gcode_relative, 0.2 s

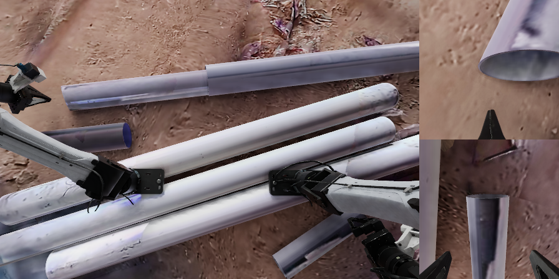R -141 -396 104, 24 -6 -97, -84 -51 -17, 95. L 261 563 41, 17 -43 -89, -82 -56 12, 0. Camera 18 32 687, 18 -2 -98, 1 -100 2

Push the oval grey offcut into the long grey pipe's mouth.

T1 G91 G1 X0.3 Y1.7 Z-4.3
T2 G91 G1 X0.9 Y-8.1 Z1.2 A0.2 B-0.1 C-0.1 S0.0
